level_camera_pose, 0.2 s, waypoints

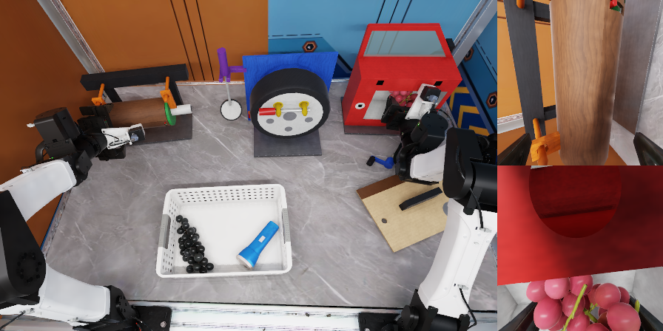R 413 639 574, 13 5 99, 98 12 -13, 80. L -389 577 477, 9 48 87, 5 87 -49, 98. Camera 720, -5 86 50, 100 6 0
R603660393513505599598512487080 L403644369509548587505587451098

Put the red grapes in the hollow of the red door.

R603660393513505599598512487099 L403644369509548587505587451099
